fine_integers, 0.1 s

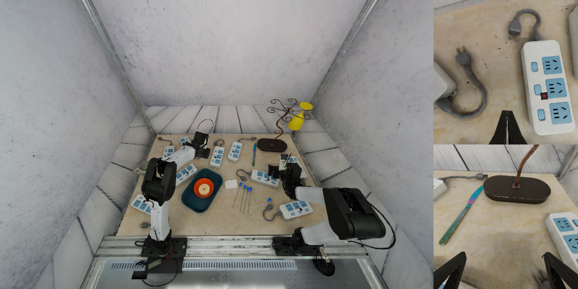R 396 -315 77, 88 -6 -48, -5 -100 5, 96. L 500 140 80, 54 -19 -82, -32 -95 1, 0. Camera -55 60 801, 66 0 -75, -1 -100 0
39570,-31490,7700,26473,-257,15677,9560,49964,14039,8027,28667,-4591,8898,0

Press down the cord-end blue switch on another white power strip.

39576,-31486,7716,26470,-259,15685,9560,53456,17575,11536,28311,-3745,10902,0
